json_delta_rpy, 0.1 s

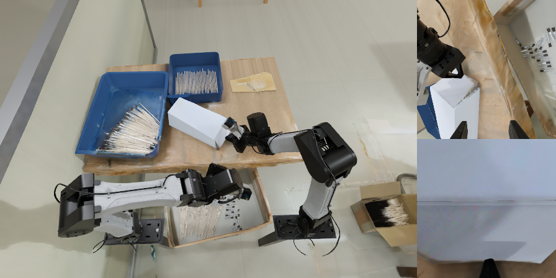R 364 -56 25, 39 67 -63, 86 -52 -2, 0. L 164 -14 136, 59 -30 -75, -67 33 -66, 39. Camera -102 25 861, 49 0 -87, -3 -100 -2

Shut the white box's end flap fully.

{"right": {"position": {"x": 0.4, "y": 0.3, "z": -0.6}, "rotation": {"roll": 0.1, "pitch": -0.1, "yaw": 0.2}}}
